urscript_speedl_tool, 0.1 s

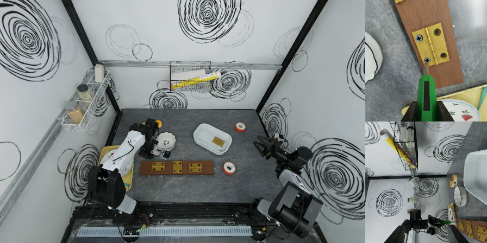R 401 649 421, -71 0 71, -2 100 -1, 49. L -155 752 386, 1 100 5, -30 5 -95, 21. Camera 900, 2 77 64, 100 -2 0

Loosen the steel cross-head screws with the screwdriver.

speedl(in_tool([0.000, 0.000, 0.000, 0.00, 0.00, 0.00]), a=5) # right
rq_move(116) # right
speedl(in_tool([-0.007, -0.006, 0.023, -0.10, 0.01, -0.07]), a=5) # left
rq_move(255) # left
